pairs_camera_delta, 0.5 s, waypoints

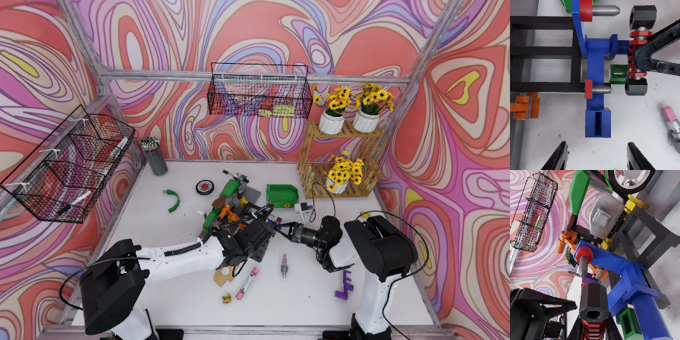R 83 210 815, -94 -20 29, 21 36 91, 15. L 6 246 773, 26 16 95, 88 36 -30, 46. Camera 818, 2 -70 -72

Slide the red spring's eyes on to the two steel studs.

R: position x=-3 y=-8 z=-5 rotation rx=+1.9 ry=-1.2 rz=+0.3 grip=-15 | L: grip=+2
